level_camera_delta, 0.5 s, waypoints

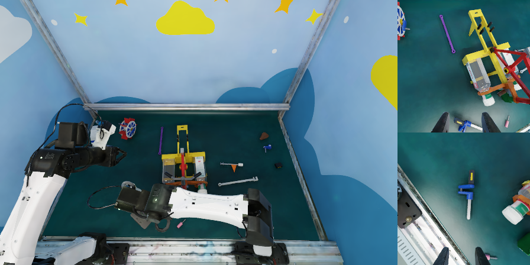R -184 701 211, -35 90 24, 61 3 79, 27. L -285 592 376, 38 74 55, 92 -26 -29, 33. Camera 871, 0 78 63, 100 0 0

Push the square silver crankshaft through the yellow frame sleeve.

R488604516508505508501 L500500500500500500501
